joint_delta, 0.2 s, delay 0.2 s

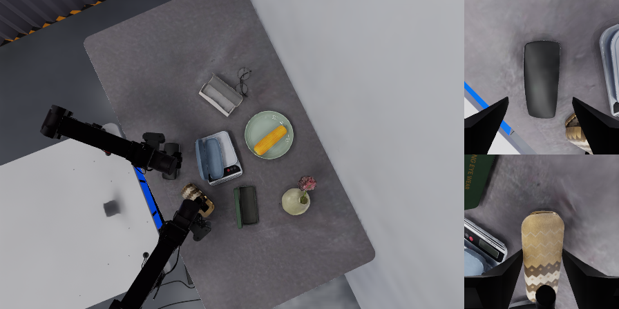R joints 37 86 51 -34 7 104, 270 -128 52, 33 12 -94, -87 -35 -35, 55. L joints -45 94 71 -61 -3 -107, 225 92 82, 6 -3 -100, 88 -46 7, 87. Camera 440 -56 1147, 3 6 -100, 92 -40 1

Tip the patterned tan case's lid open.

R552343257818580500493 L500500500500500500501
